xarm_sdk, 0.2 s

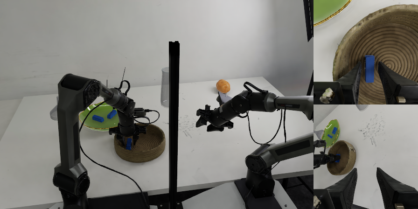R 197 -166 138, 56 37 -74, -5 -88 -48, 42. L 299 113 24, 27 -4 -96, -14 -99 0, 35. Camera -665 126 747, 86 -12 -50, -15 -99 -2
right.set_servo_cartesian([196.9, -166.0, 137.6, -147.4, -28.1, -20.1])
right.set_gripper_position(358)
left.set_servo_cartesian([299.3, 113.2, 23.7, 180.0, -15.8, -8.1])
left.set_gripper_position(300)

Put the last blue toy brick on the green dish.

right.set_servo_cartesian([196.9, -165.9, 137.6, -147.3, -27.9, -20.2])
right.set_gripper_position(354)
left.set_servo_cartesian([299.2, 113.3, 23.4, 180.0, -15.8, -8.1])
left.set_gripper_position(214)
